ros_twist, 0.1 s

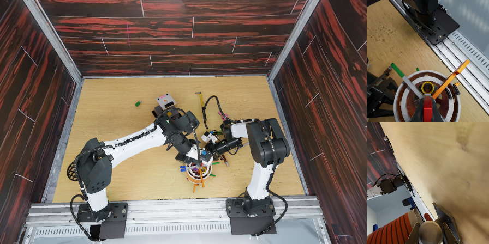R 215 -112 42, -29 85 -43, -14 -49 -86, 26. L 148 -91 163, -41 -57 -71, -80 61 -3, 8. Camera -108 -8 936, 50 -3 -86, -3 -100 1

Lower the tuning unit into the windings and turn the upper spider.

right_twist: {linear: {x: 0.000, y: 0.009, z: -0.001}, angular: {x: 0.00, y: 0.02, z: 0.09}}
right_gripper: {position: 0.000}
left_twist: {linear: {x: -0.001, y: 0.001, z: 0.006}, angular: {x: -0.01, y: 0.00, z: -0.11}}
left_gripper: {position: 0.000}
